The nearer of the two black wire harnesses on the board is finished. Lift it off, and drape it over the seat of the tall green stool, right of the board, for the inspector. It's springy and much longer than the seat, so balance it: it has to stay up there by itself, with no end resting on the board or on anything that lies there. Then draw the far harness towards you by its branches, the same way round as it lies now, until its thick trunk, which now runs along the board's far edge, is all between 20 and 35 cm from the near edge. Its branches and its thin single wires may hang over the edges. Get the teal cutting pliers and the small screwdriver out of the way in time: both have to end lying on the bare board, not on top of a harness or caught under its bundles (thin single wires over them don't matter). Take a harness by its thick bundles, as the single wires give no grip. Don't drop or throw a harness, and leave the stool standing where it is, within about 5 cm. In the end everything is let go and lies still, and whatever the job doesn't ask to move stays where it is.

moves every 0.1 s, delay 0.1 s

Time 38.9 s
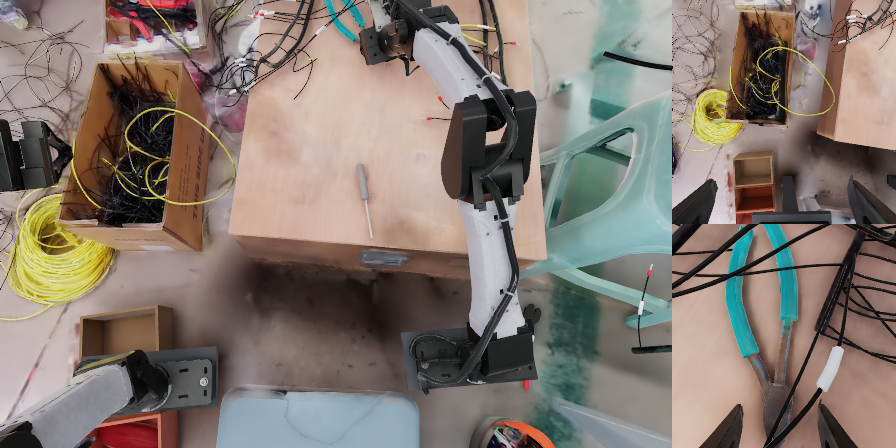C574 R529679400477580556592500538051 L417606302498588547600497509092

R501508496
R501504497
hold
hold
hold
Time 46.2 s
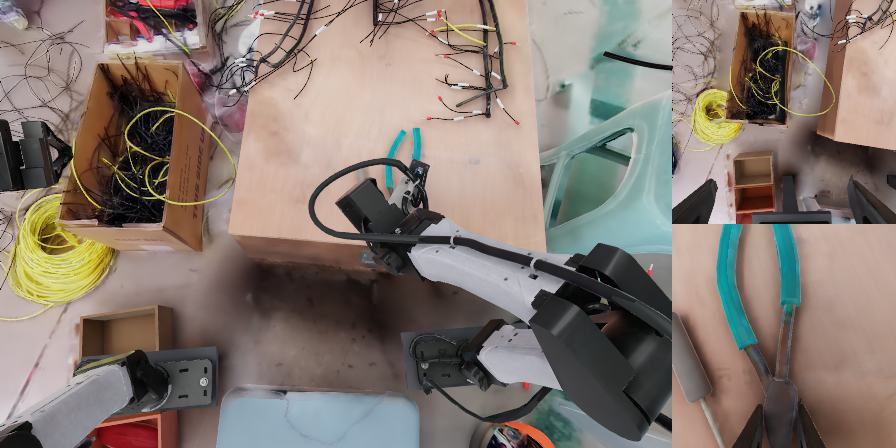C574 R536680307519583553593502463022 L417606302498588547600497509092

R513500496502502494490
R509498498502502497490
R505497500
R503498500
R501498500
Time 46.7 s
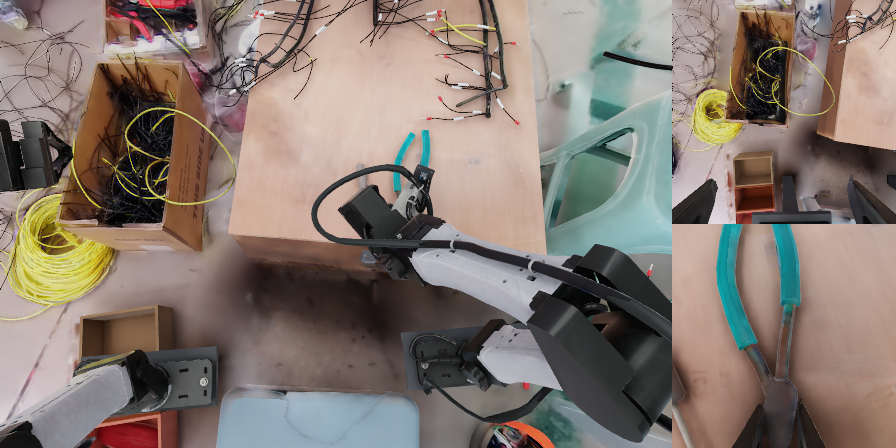C574 R539680307524581554592499461022 L417606302498588547600497509092

hold
hold
hold
hold
R500500500500500500539 L506506508501502500500
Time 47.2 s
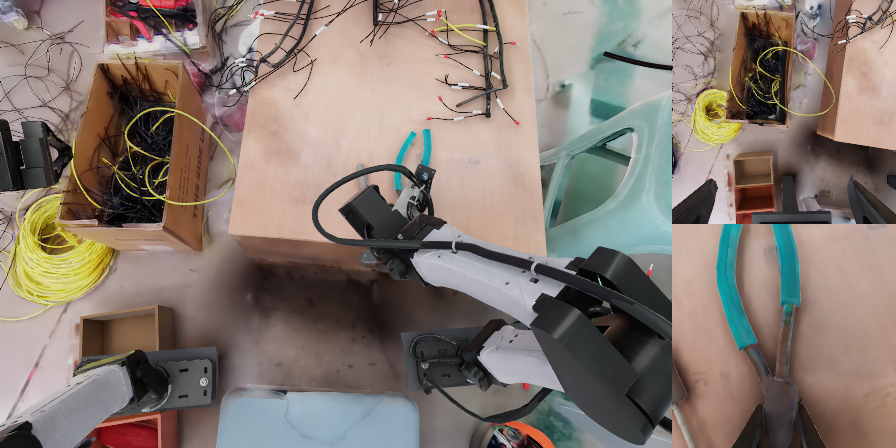C574 R540680307524580554592499461022 L417606302498588547600497509092

R500500500500500500539 L512511517501503500500
R499493499500499500528 L518519524501504499500
R498488497 L520524527500504499500
R496481498 L521528529500504499500
R492484502 L514522520
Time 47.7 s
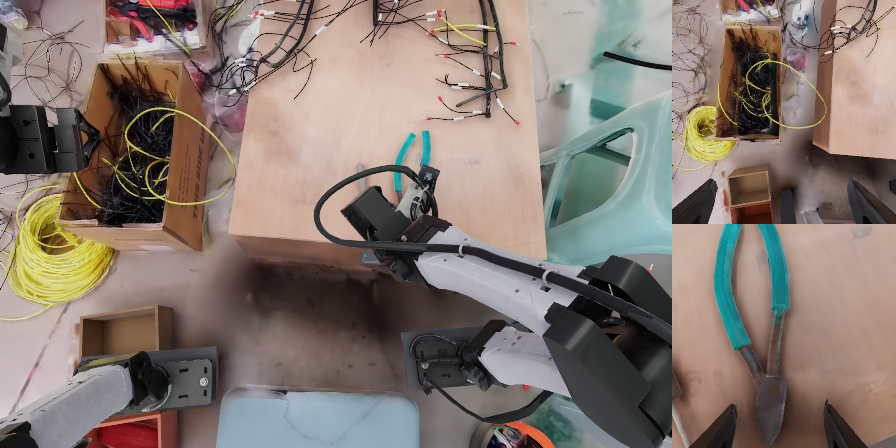C574 R542677305527580554592496461060 L424611313503585552600497500092

R490473507501499503500 L514521519499501499493
R492464507 L516521523500502500493
R492455509502499504500 L520526528500503500500
R490465510502499505500 L514524519
R499479519500497503500 L514523519498502500500
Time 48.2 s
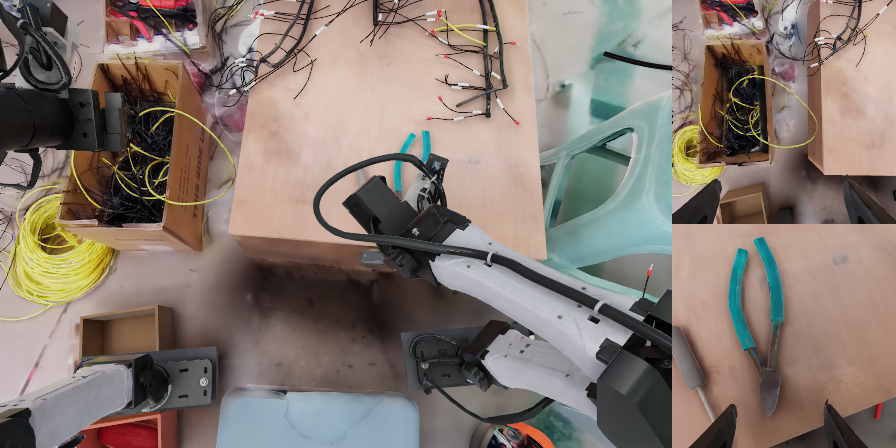C574 R541664306526579555592498461060 L431618323507584553600496494086

R510489529498496501500 L516522523500503500500
R516492535496493500500 L520526528500504500500
R506494527496491501500 L515525518498503500500
R505500528495489501500 L514524519499503500494
R507505532494488501500 L516523523500503500494
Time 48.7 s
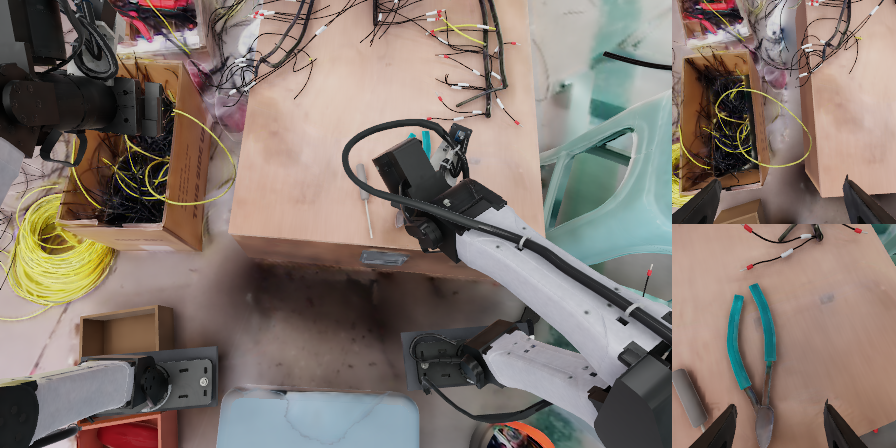C574 R549660316527579556592497460060 L438625332510583555599496488083

R512506538494488501500 L521527527500504500500
R505506529494488501500 L516525519498503500500
R504506530494488501506 L516524519499503500500
R507506534495488502506 L517522523501504500500
R512506541496488502500 L522527527501505500500
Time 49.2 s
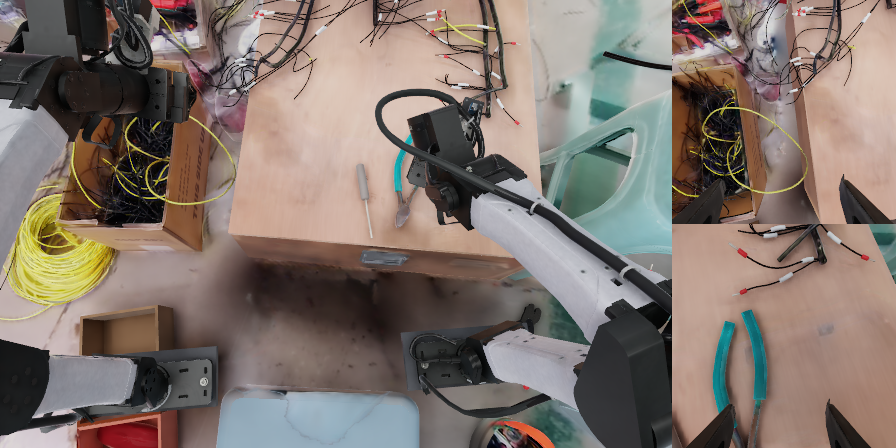C574 R557662328526580554593494464065 L445632343513581558598497482080

R506506531496489502500 L516523519499504500500
R505506532496488502500 L516521520500504500494
R507505537496488502500 L519517526502504500494
R513505543497489503500 L524519531503506500500
R507505534497489503500 L519514524502505500500
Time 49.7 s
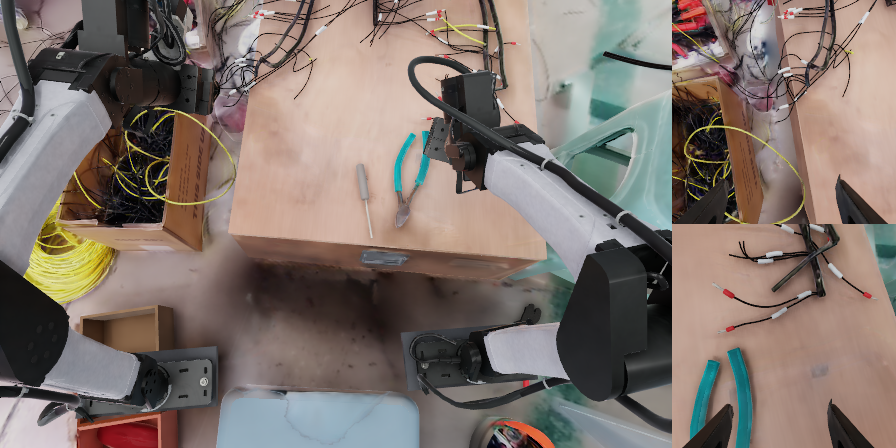C574 R565663340524582552595491470065 L452643353516581556597497477075

R507506534497489503505 L519510525503505500500
R509506538497488503505 L521508531505506499500
R514508543497489503500 L526511536505508499500
R509508533498490503500 L521512525503507499500
R508509533497489503500 L521513525503507499493
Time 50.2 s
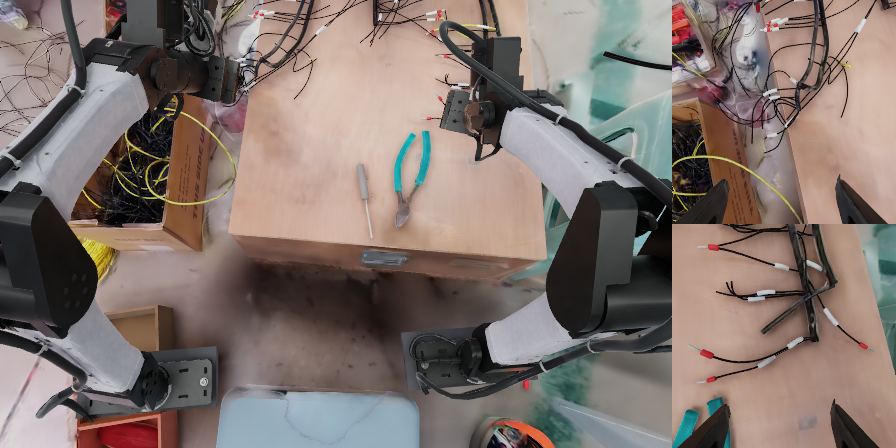C574 R573664353522583551596490475070 L458651363519580557596497471075

R510508536497489503500 L524511529504507499493
R515509543497489503500 L528513534505508499500
R510510532498490503500 L523512525503507499500
R510511532498490503500 L522513524503507499500
R511510535497489504500 L524511529505508499500
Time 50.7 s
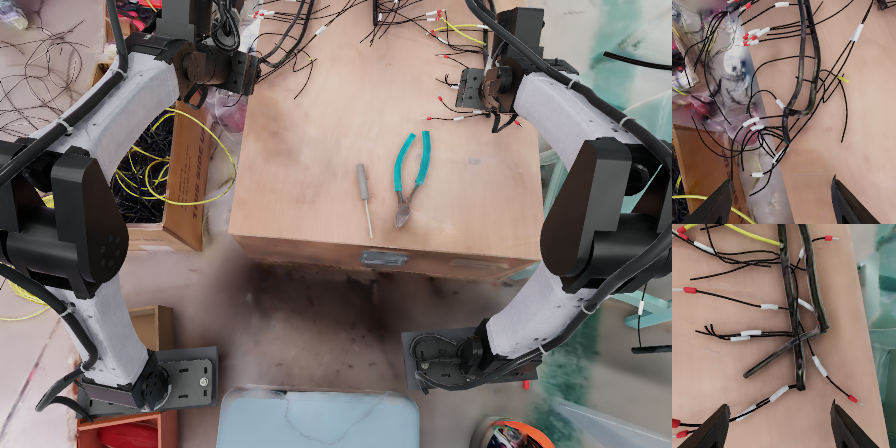C574 R580665364521584550597488481070 L464657373523578558594498466068

R515510541498489504500 L526513533505508499500
R511511532498490504500 L523514524503508499500
R507512528498491504506 L521513521503507499494
R504511526498491504506 L519508520503506499494
R505511526499491504500 L518506520504506498500
